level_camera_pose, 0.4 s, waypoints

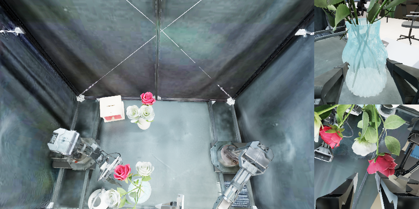R 18 812 -98, -97 19 13, -6 36 -93, 27. L -163 1004 26, 79 2 -61, -61 0 -79, 61. Camera 1149, 2 90 44, 100 -2 0
R504703226403519513494536407027 L459751257579502439439500421061

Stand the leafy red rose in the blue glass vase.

done
